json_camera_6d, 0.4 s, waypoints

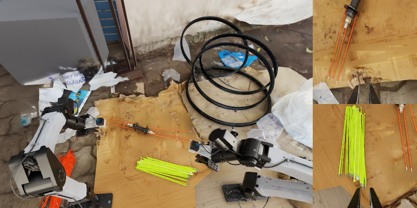R 185 244 692, -54 40 74, 27 -75 61, 15. L -308 131 804, 44 36 83, 6 90 -42, 16. Camera 838, -3 -64 -77
{"right": {"position": [0.185, 0.244, 0.692], "rotation": [-0.794, -0.528, -0.299, 0.269, -0.748, 0.607], "gripper": 0.015}, "left": {"position": [-0.308, 0.131, 0.804], "rotation": [0.898, -0.235, -0.373, 0.062, 0.905, -0.422], "gripper": 0.016}}

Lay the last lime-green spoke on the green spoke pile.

{"done": true}
